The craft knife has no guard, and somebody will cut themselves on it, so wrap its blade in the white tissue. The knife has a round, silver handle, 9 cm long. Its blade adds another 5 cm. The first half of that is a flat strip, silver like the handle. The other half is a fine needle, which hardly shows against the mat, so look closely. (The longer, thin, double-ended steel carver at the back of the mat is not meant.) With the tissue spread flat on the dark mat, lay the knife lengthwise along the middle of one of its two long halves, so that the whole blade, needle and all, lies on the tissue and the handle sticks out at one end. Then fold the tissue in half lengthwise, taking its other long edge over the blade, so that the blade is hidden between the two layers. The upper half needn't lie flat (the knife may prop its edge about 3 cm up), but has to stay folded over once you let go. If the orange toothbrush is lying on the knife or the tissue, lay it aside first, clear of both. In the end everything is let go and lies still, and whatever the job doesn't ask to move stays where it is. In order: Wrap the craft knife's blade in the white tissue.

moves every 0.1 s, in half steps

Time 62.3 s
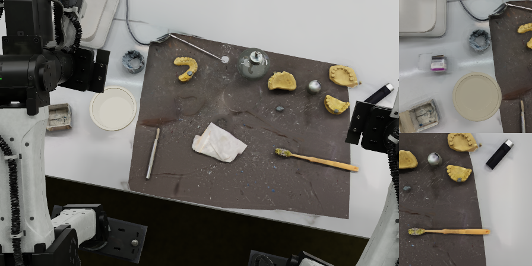C576 R578703309508589546598501480094 L448701335510588547598501478094

R475512499496500501460 L476500501
R451524500494500501460 L453500501
R412542499488500502460 L425500501
R389546495488504500475 L414500501500506498500
R378546494490508500483 L430496498502512498500
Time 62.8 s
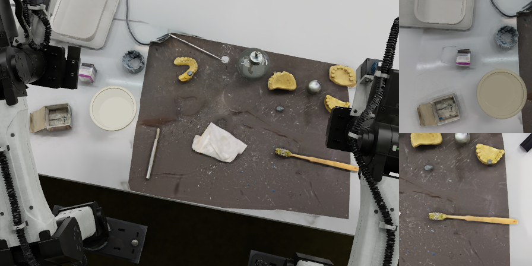C576 R561712309502593536599502488035 L433702336505588547599502486094

R378548492490514500495 L453490497502516498500
R381552495490518500500 L487488494503518495500
R379554497490522500500 L505488493503516495500
R380562503487522498500 L515490491501514494500
R377570506484522499500 L515490491501510494500
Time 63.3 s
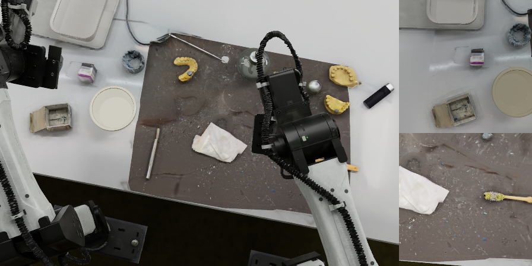C576 R533724307501597525599501490033 L428702337507588547598503481094

R377570506484520499500 L513490491501508494500
R374568504486520501500 L511490492501506494500
R370564503486518501500 L509492494499506496500
R366560504486516503500 L507496495
R359554508487514505500 L504500497
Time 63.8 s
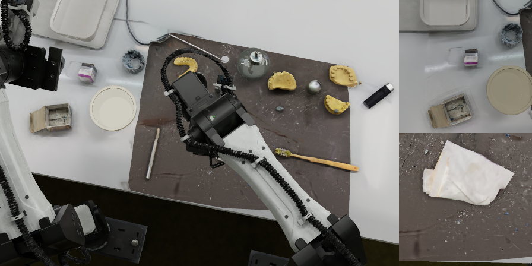C576 R506741307505599511599497486033 L429701336510588547598501478094

R356554504487512507500
R359552499485512507500
R364552494483510507500
R390542491483510505500
R413532491485508505500
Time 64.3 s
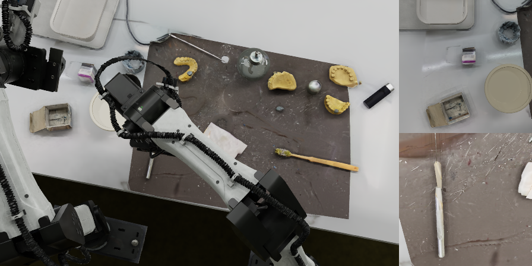C576 R480753309501600502599499484033 L429701335511588547597500477094

R451516487488508502500
R479502486492506500500
R495496483493504497500
R497496484495502497500
R497496484495502497500
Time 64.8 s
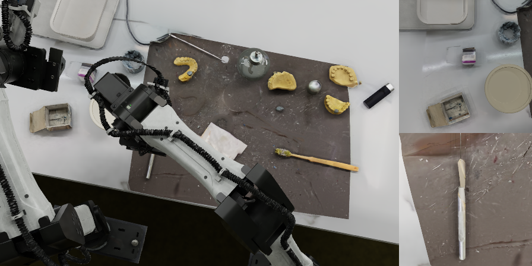C576 R476755309499600501598501482033 L429701336511588547597500477094

R499496484495502497500
R499496486495500497500
R504500489495500495500
R507502493495500495500
R507504495
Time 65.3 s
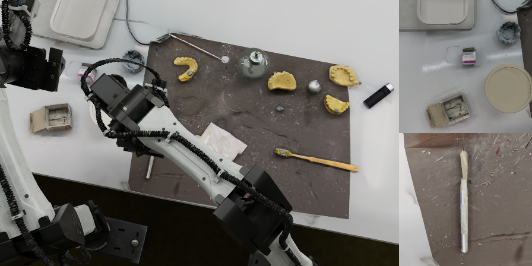C576 R475754308500600499598500482033 L429701336511588547597500477094

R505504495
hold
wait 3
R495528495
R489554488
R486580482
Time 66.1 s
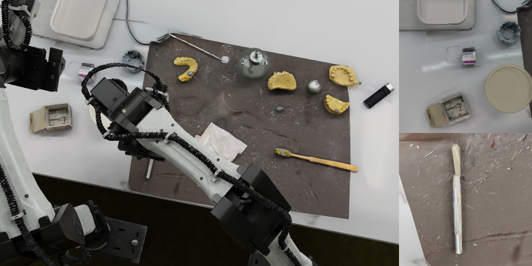C576 R476758305503600497598497482033 L429701336511588547597500477094

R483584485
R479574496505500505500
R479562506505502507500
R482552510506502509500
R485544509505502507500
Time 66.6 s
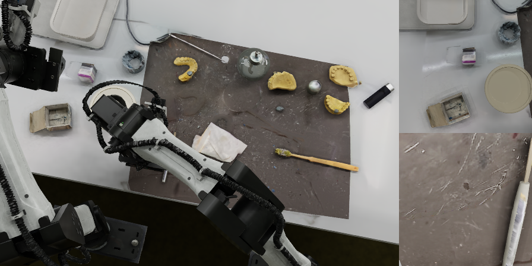C576 R474770303503600497598496482033 L429701336511588547597500477094

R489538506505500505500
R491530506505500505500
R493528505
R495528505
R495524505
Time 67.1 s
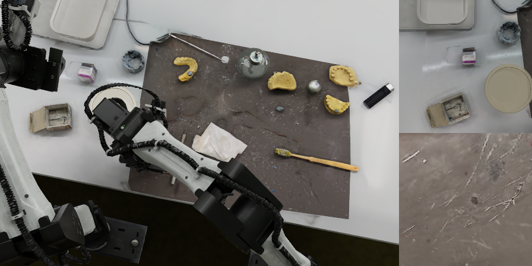C576 R473773303502600498598498482033 L429701336511588547597500477094

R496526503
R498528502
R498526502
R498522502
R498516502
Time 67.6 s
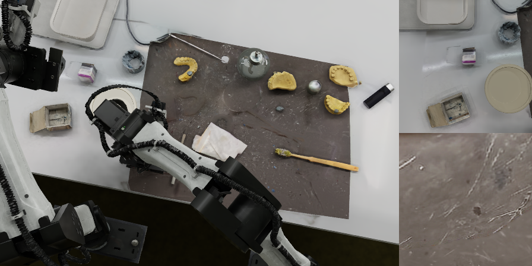C576 R473775303502600498598498482033 L429701336511588547597500477094

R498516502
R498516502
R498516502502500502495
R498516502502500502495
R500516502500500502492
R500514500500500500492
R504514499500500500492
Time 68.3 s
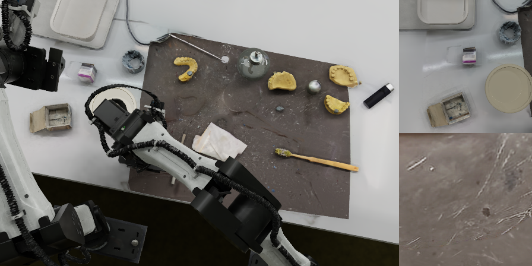C576 R472775304500600498598500482023 L429701335511588547597500477094

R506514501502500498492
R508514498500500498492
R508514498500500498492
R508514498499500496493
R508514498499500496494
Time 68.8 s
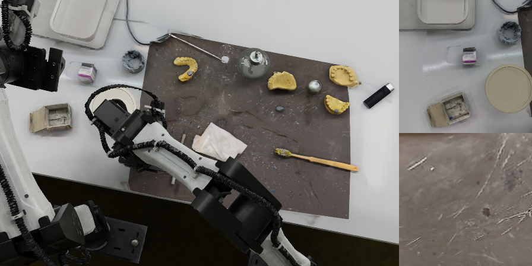C576 R472775304500600499598500482012 L429701335511588547597500477094

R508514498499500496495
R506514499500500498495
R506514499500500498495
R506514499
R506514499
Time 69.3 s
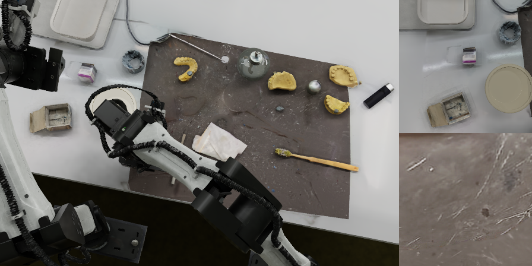C576 R473775304500600499598500482000 L429701336511588547597500477094

R508514498
R507514496
R508514498
R508514498
R507514496
R507514496
R507514496
R507514496
R508514498
R508514498
R508514498
R507514496
R508514498
R507514496
R508514498
R508492498
R507470496
R520436496
R535406491500502498500
R560384486500504498531
R575366487505506503531
R577376489505506505520
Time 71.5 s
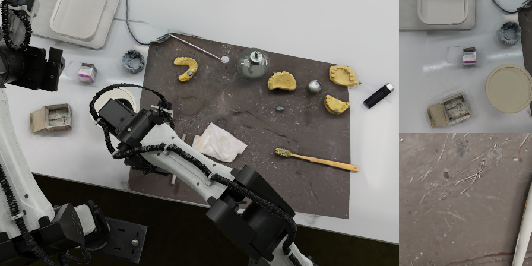C576 R479765301501600498598498480029 L429701336511588547597500477094

R579400488
R556436493
R537458493
R524464497
R520462498
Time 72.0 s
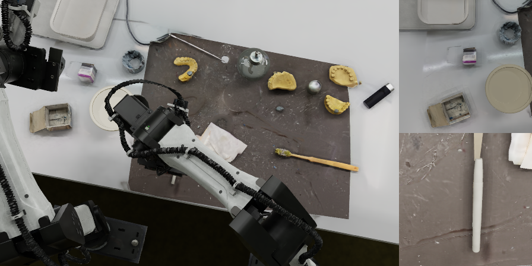C576 R485760300502600497598498478030 L429701336511588547597500477094

R518462500
R518462500
R515464501
R509472502
R502486502
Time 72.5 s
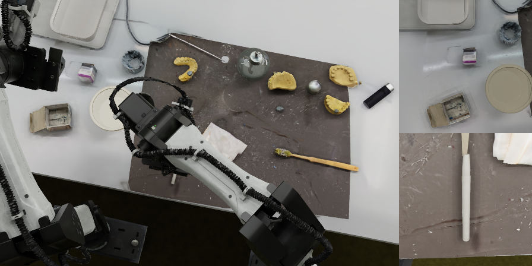C576 R487756299501600498598498479030 L429701336511588547597500477094

R499496504
R495498507
R495498507
R495498505
R495498505
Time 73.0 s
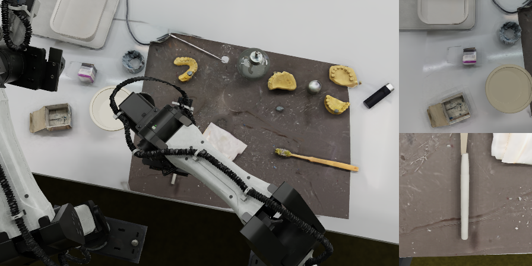C576 R487755299501600498598498479030 L429701336511588547597500477094

R497498505
R497500505
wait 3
R499528506
R500554508500502500500
R500578510500504498500
